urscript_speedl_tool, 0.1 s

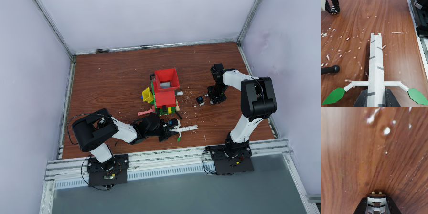R 281 918 511, -1 100 1, -35 -1 94, 20. L 56 896 327, 83 52 19, 20 5 -98, 20. Camera 936, -2 89 46, 100 2 0

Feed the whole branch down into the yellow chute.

speedl(in_tool([0.000, 0.000, 0.000, 0.00, 0.00, 0.00]), a=5) # right
rq_move(212) # right
speedl(in_tool([-0.032, -0.001, 0.011, 0.00, -0.03, -0.05]), a=5) # left
rq_move(234) # left
